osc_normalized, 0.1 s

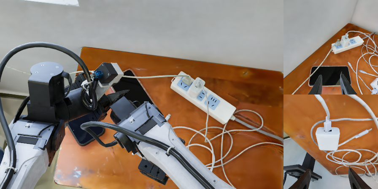R 224 -24 77, -14 -32 -94, 94 -33 -3, 62. L 371 115 173, 55 -68 -48, -77 -64 2, 28. Camera 165 35 846, 28 4 -96, 13 -99 0

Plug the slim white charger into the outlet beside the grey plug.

[-0.004, -0.001, -0.018, -0.008, 0.009, 0.004, -0.35, 0.000, 0.000, 0.000, 0.000, 0.000, 0.000, 0.38]
